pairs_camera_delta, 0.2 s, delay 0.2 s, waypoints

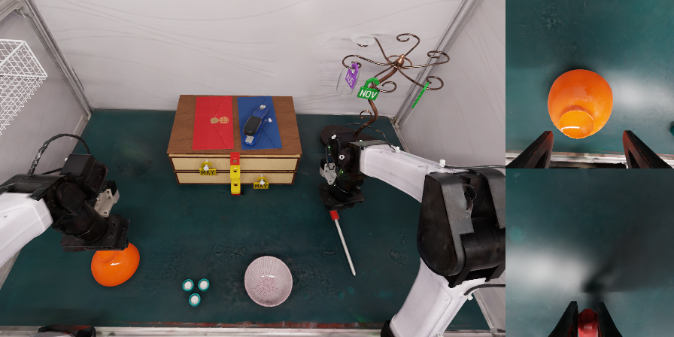R 224 109 758, -3 57 82, 99 -12 12, 17. L -323 168 603, -6 55 84, 100 1 7, 65. Camera 688, 3 -61 -79

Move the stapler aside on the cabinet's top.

R: position x=+4 y=+17 z=+2 rotation rx=-3.1 ry=+0.2 rz=+0.3 grip=+27 | L: position x=+109 y=-89 z=-4 rotation rx=+23.8 ry=+4.2 rz=+9.7 grip=+1
